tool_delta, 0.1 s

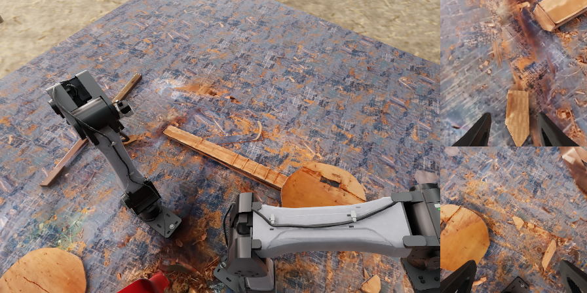R 358 553 134, 43 90 9, 15 2 -99, 92. L -336 800 615, 49 81 30, 49 2 -87, 54. Camera 844, 0 82 57, 100 0 0

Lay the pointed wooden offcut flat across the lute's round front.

R500500500 L495503502498499499501
